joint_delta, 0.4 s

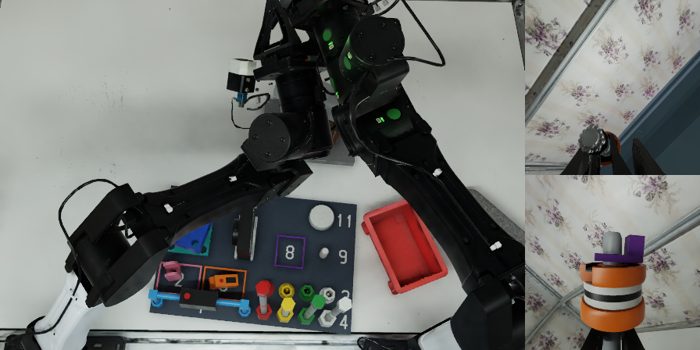R joints 28 95 81 20 9 40, 479 -86 424, 94 31 14, 32 -68 -66, 14. L joints -54 128 100 70 -61 -97, 435 -50 380, 92 22 34, -39 64 65, 34. Camera -23 -23 990, 34 0 -94, 1 -100 1

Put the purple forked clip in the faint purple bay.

R500496500514500502486 L472479408599475541501
